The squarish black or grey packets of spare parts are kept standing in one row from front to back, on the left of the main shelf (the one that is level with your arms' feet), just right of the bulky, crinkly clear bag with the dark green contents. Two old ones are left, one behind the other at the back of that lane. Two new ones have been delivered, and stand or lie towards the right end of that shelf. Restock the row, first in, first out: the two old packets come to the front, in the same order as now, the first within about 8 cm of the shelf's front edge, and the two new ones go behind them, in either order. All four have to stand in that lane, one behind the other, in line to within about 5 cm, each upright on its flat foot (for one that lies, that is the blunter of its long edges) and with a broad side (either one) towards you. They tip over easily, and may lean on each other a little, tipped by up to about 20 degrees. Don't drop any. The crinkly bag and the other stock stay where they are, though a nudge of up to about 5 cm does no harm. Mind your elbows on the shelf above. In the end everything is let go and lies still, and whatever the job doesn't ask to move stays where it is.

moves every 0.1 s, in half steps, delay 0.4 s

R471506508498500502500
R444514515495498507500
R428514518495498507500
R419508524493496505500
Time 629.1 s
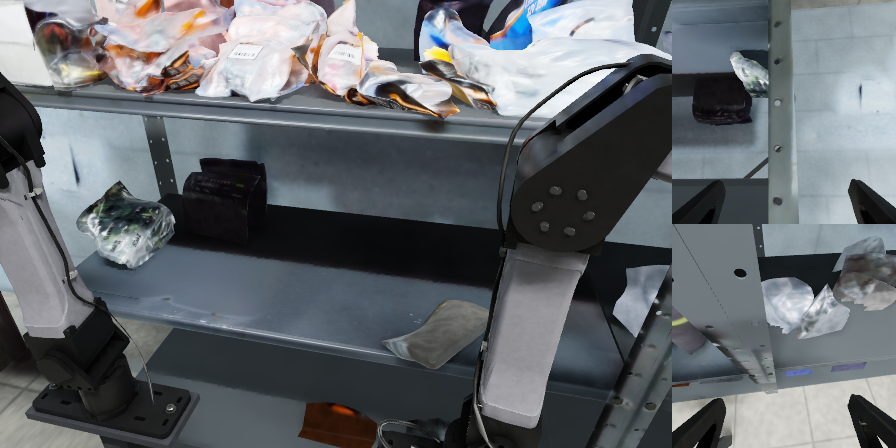C530 R612575335528558577595497468092 L364574392519557580403497524092

R412508530495496505500
R403514534496494509500
R422508528498494509500
R423508532498494511500
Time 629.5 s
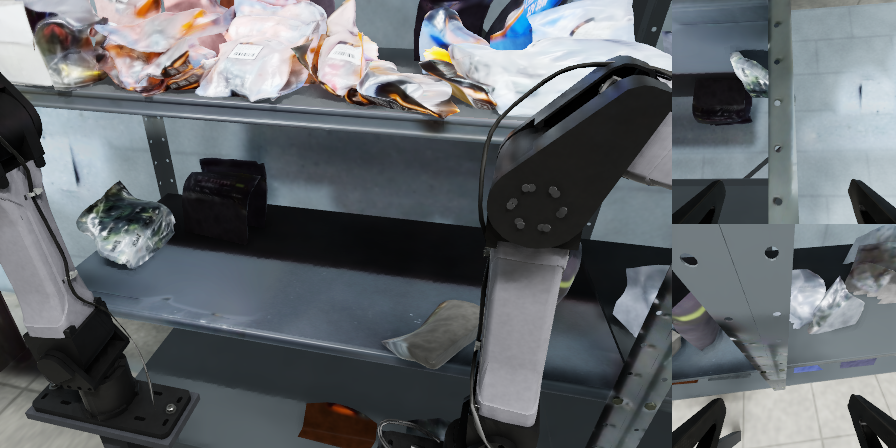C530 R606578337526560576595499469092 L364574392519557580403497524092

R418512541498492513500
R404518550499490515500
R422510540501492514500
R426510539503492514500
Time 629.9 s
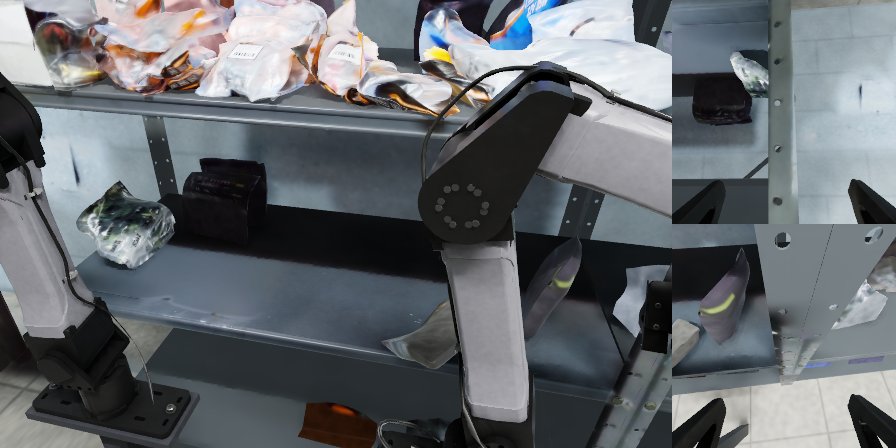C530 R595580340525562574595499470092 L364574392519557580403497524092

R424514546503492516500
R409518557504490518500
R429510543503494514500
R437510543503494514500
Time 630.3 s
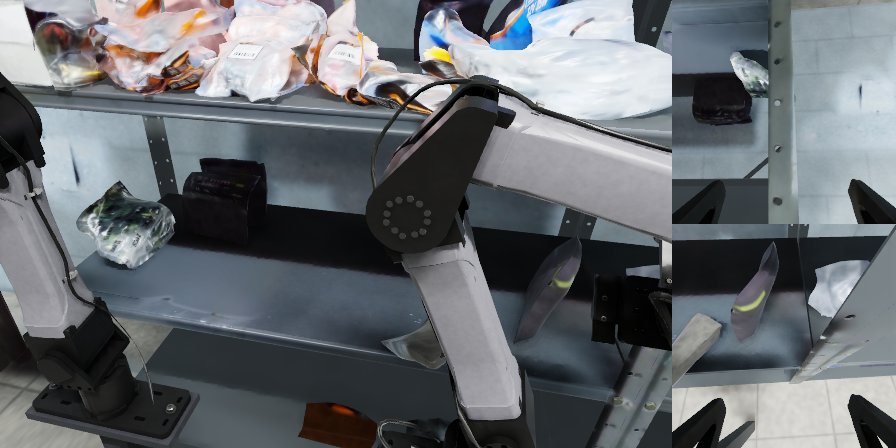C530 R585582346520564574597498475092 L364574392519557580403497524092

R439514551505494515500
R429518563505490515500
R454510544504496509500
R464508542505500507500
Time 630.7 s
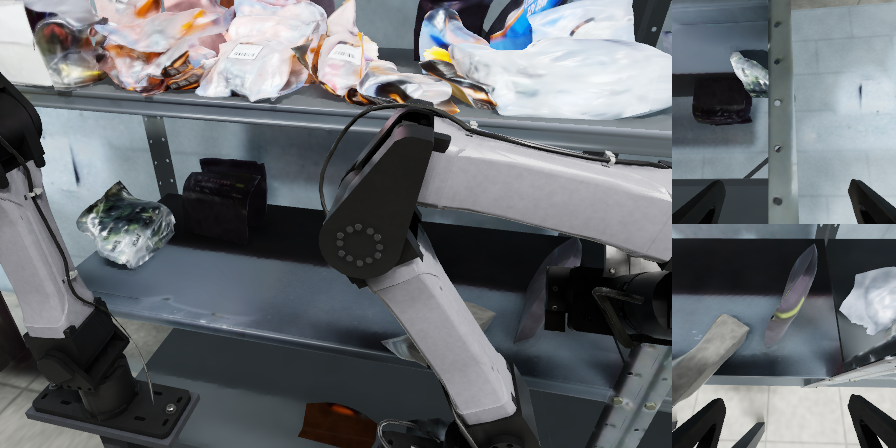C530 R575584353513564575598501482092 L364574392519557580403497524092

R467510547505500507500
R453516560505492507500
R474506544505500503500
R480504543507506503500
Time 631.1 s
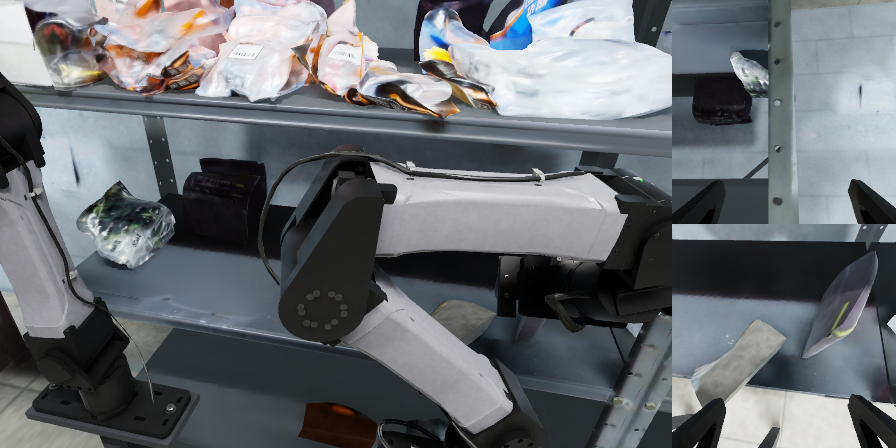C530 R563586362503563577599506492092 L364574392519557580403497524092

R477506547509508502500
R458510557510500500500
R481500547510506498500
R487492547514512497500
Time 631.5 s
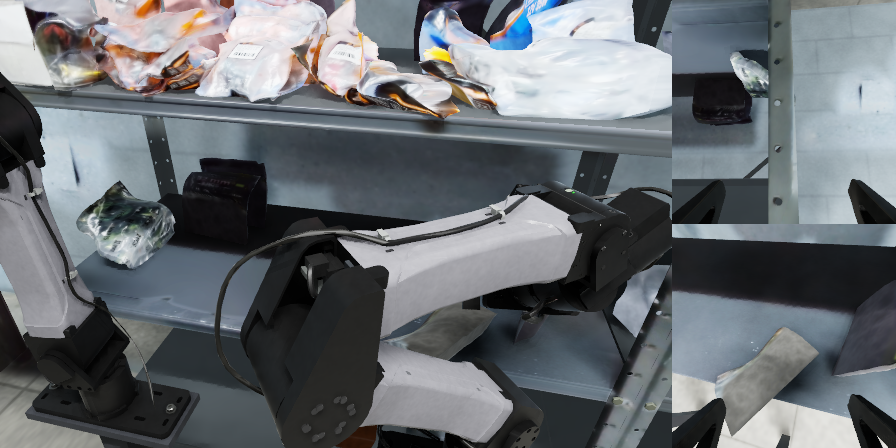C530 R553589370493562578600510501092 L364574392519557580403497524092

R482496553516514499500
R459498559518506498500
R482488551518512496500
R486480554522516498500
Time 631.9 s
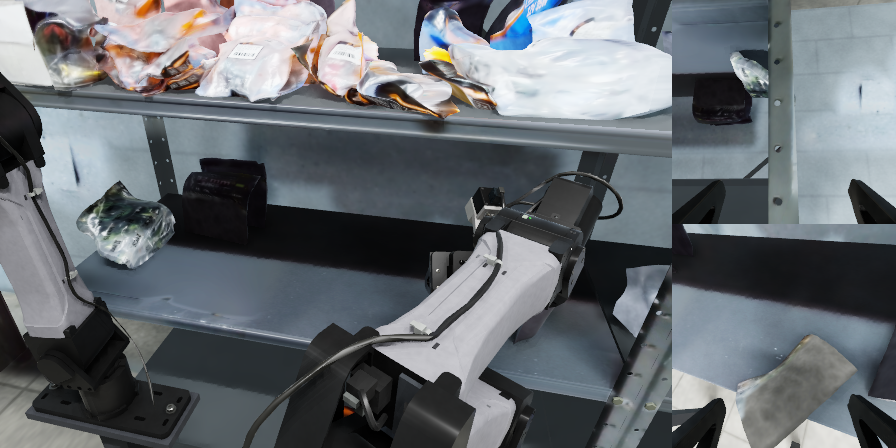C530 R543593375484562577599512511092 L364574392519557580403497524092

R479480557526516497500
R453488560526508499500
R472482553523512502500
R476476556527518503495
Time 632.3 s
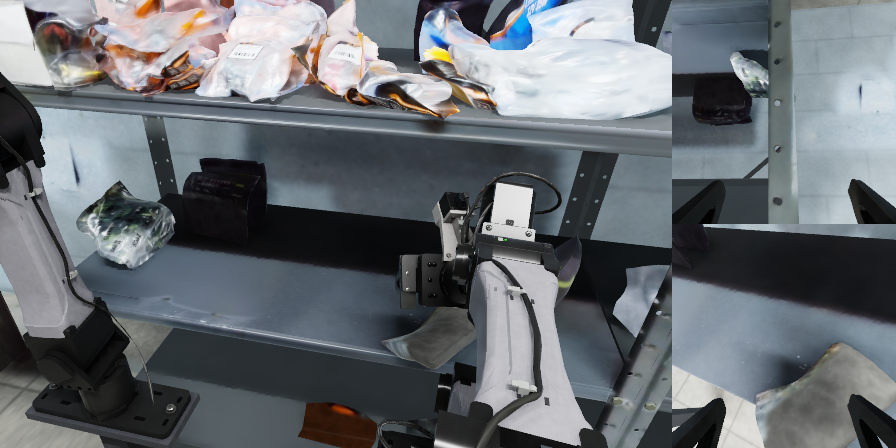C530 R534597380479561576598514515092 L364574392519557580403497524092

R467470560531518504495
R442476558533510504500
R463470550529514504500
R466462556534518507500
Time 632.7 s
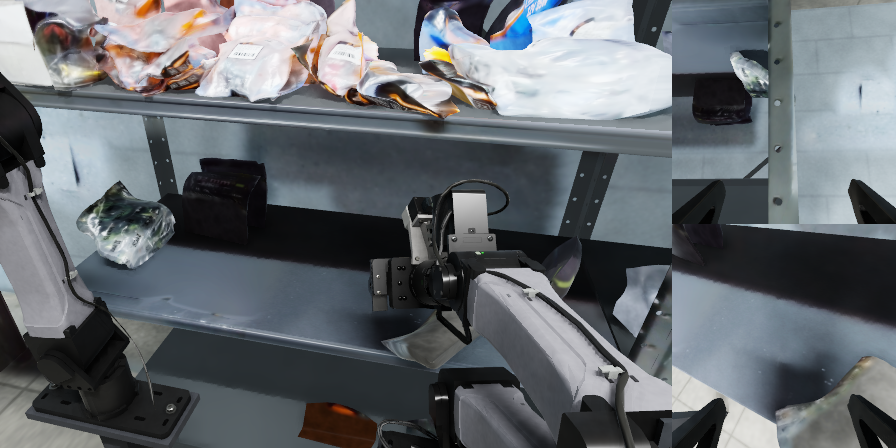C530 R524600384475560576597513522092 L364574392519557580403497524092

R457456560539516511500
R435462562539510513500
R455460552533512512500
R454452556538512515500
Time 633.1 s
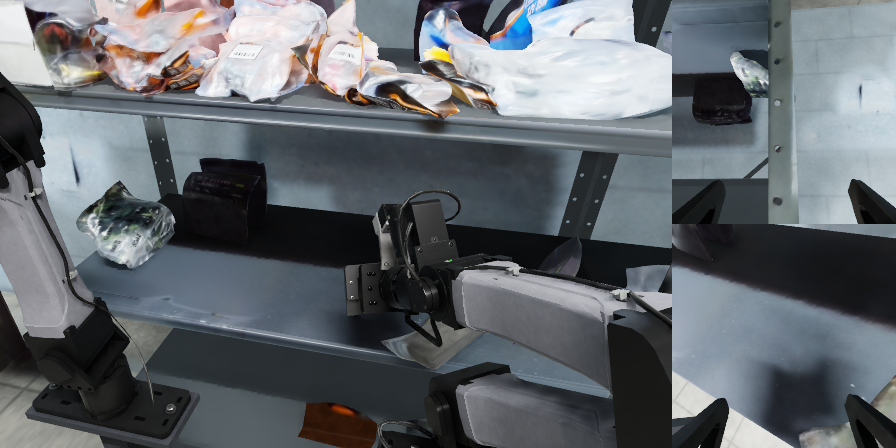C530 R515605388475559577597511523088 L364574392519557580403497524092

R445442562542510518500
R427454564542506518500
R445450554536508517500
R443432560541508522495
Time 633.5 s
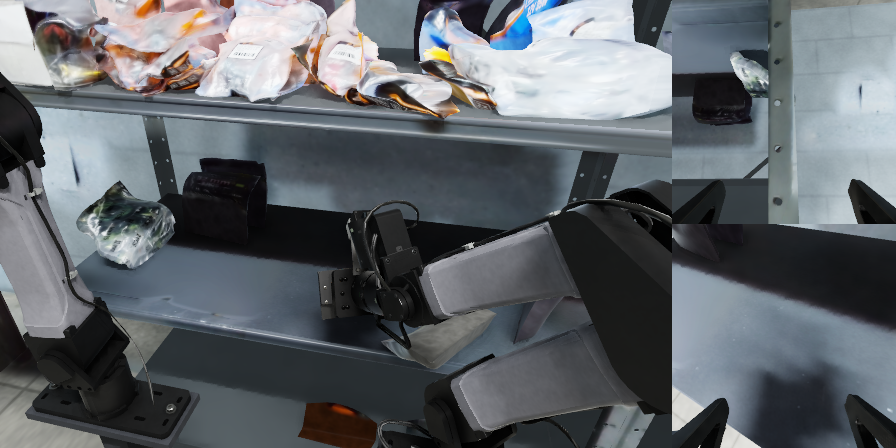C530 R505608392475556579596508525088 L364574392519557580403497524092

R431418571548508527495
R415432576546504525500
R435432562539504523500
R435422564544504524500
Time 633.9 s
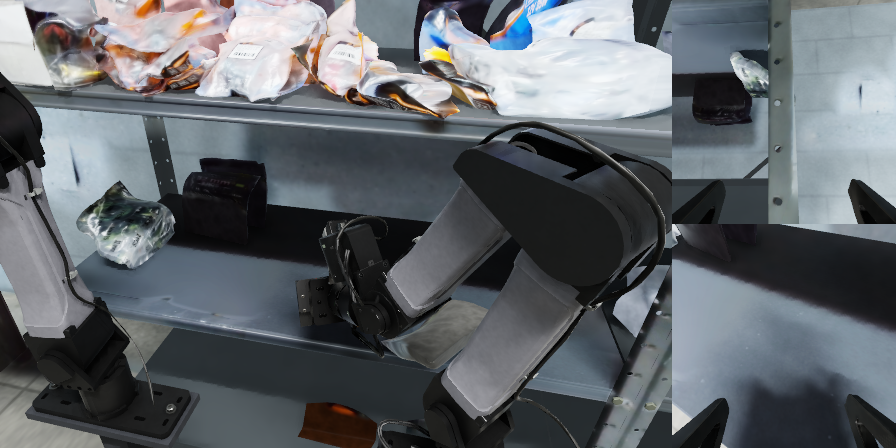C530 R497613396473552581596505528087 L364574392519557580403497524092

R430424567546504524500
R416442568543500520500
R437444553536502517500
R440436555538502519500
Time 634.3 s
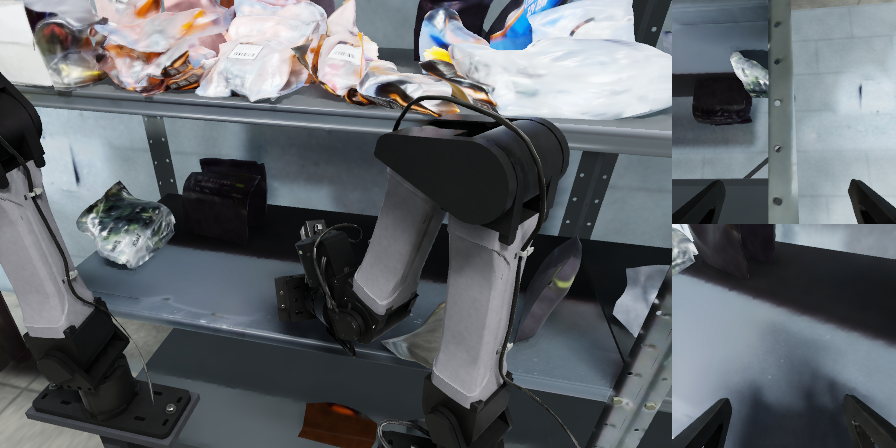C530 R487614402470544584595507531084 L364574392519557580403497524092

R434438558541502520500
R421452565542500518500
R442454546536500515500
R447448549536498517495
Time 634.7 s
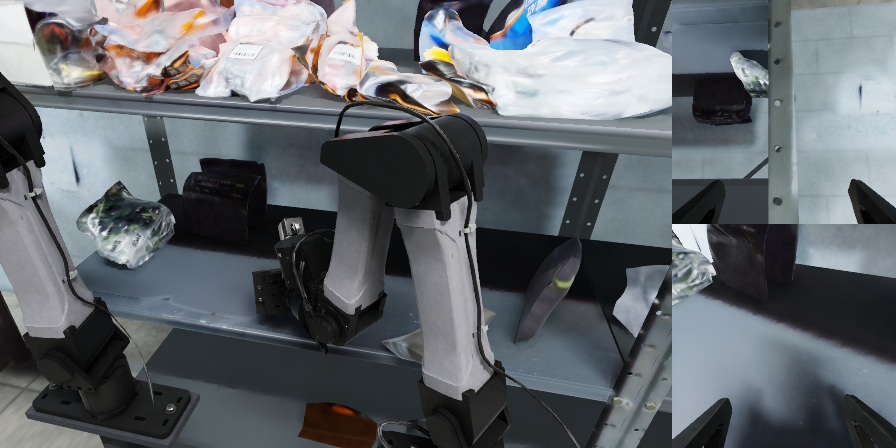C530 R476615409466535587594507534084 L364574392519557580403497524092

R444446556536494519495
R430454569538490519500
R447460549532492516500
R460458557528484517500
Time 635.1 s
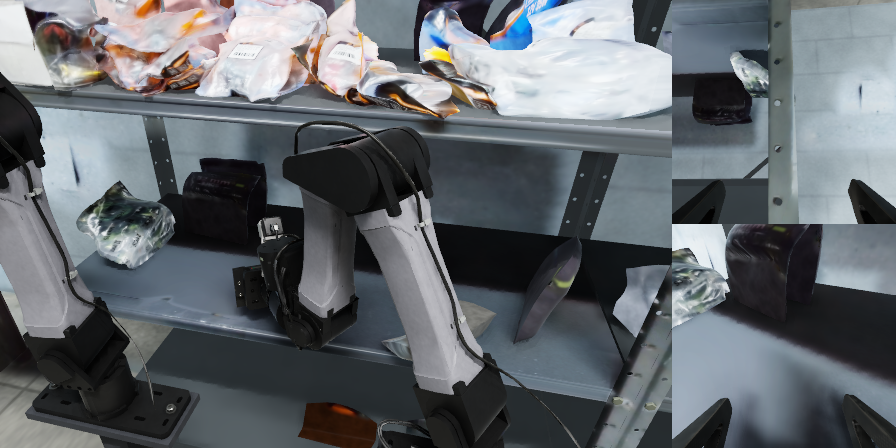C530 R466616416462525589592506538083 L364574392519557580403497524092

R471458571527476521500
R474458575527476521500
R492464571520466520500
R500464563516454519500
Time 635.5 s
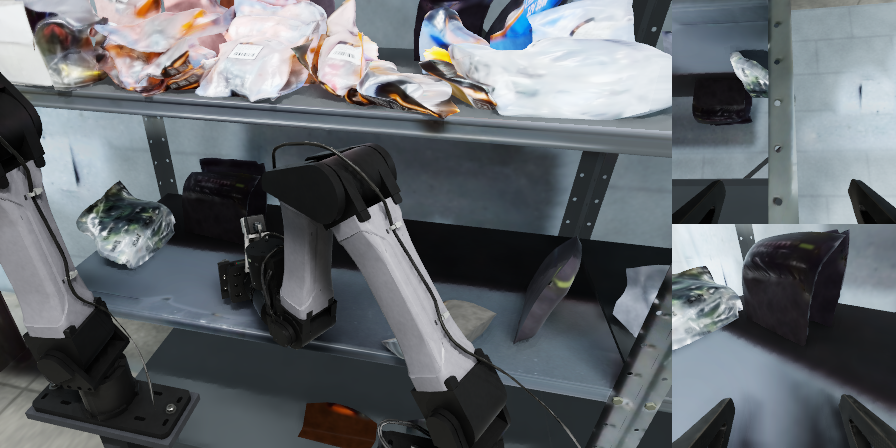C530 R457616423457514589590506543079 L364574392519557580403497524092

R514458560510450518500
R523462553505452517500
R516474531500456512500
R505486515498458509500
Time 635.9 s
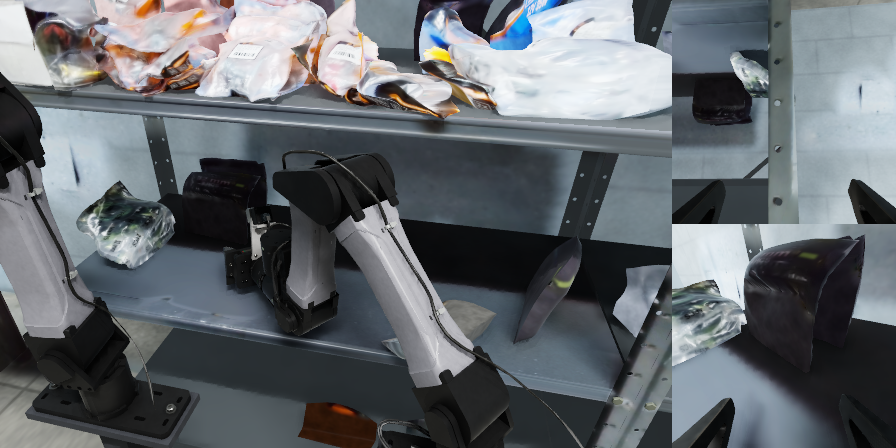C530 R455617434448508585586509551079 L364574392519557580403497524092

R502492508495464507500
R505496507495472505500
R508498509495478503500
R510498510496484503500
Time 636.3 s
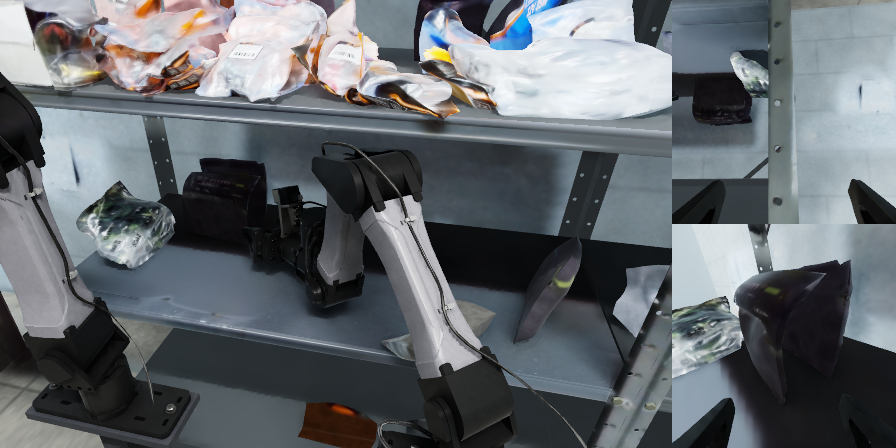C530 R462612446431501573572514568079 L364574392519557580403497524092

R511494512497486505500
R511492516499488504500
R514492518499488504500
R511494514498492502500
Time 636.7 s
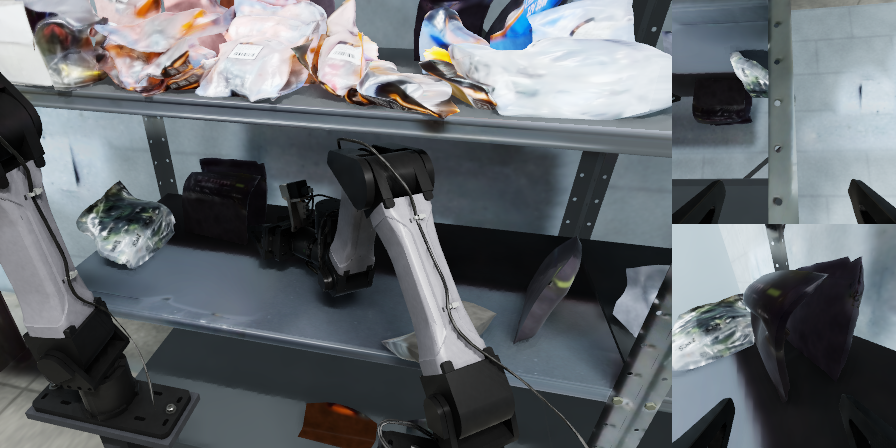C530 R464611447422502563562517576079 L364574392519557580403497524092

R508498511498494502500
R504500507
R502496508
R502494512
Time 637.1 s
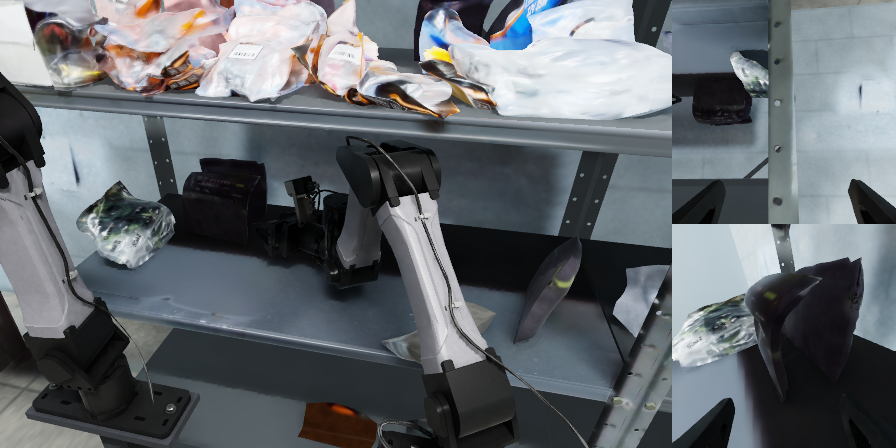C530 R465611448418502558557519580079 L364574392519557580403497524092

R504492511
R504494511
R505498507
R503498504
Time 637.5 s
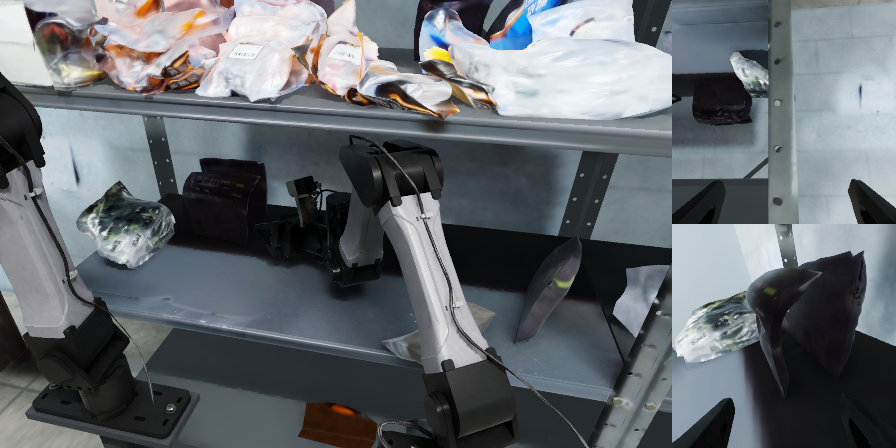C530 R465611448417504556555520581079 L364574392519557580403497524092

hold
R498494500
R500494500
R500494500
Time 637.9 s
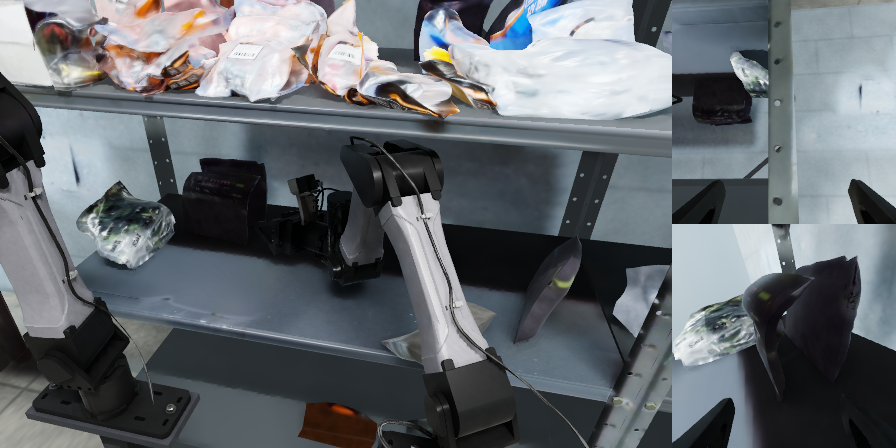C530 R466611449417503556555521581079 L364574392519557580403497524092

R500496500
R500496500
R498494500
R500496500
R500494500
R473498516502494500500
R447500531500488498500
R439506533497486496500
R427522525490484492500
R417538515484484489500
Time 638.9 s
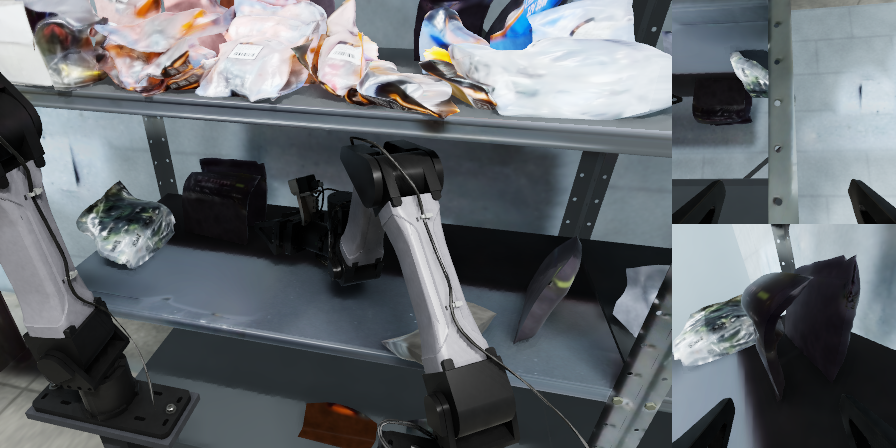C530 R466611450417502556555520581079 L364574392519557580403497524092

R423546511484486489500
R430546506484490489500
R442546504484494489500
R458540502486496491500
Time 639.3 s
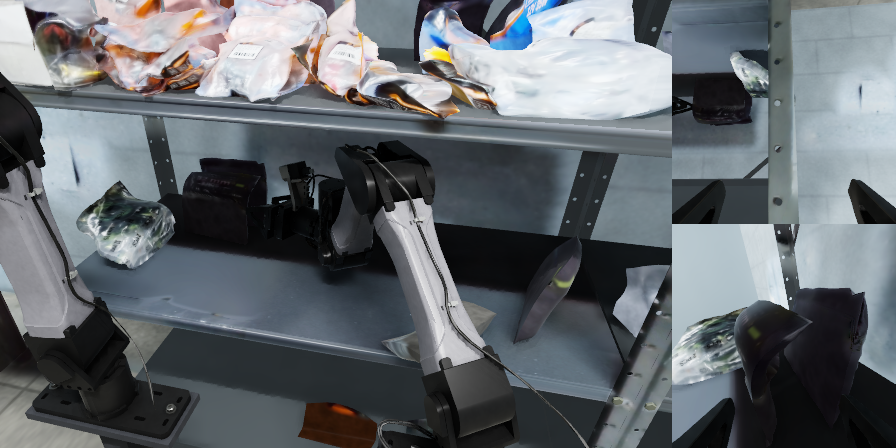C530 R459606458415497552551516584079 L364574392519557580403497524092

R473534499488500490500
R485532497490500492500
R489530496490502492460
R489528496493502493460
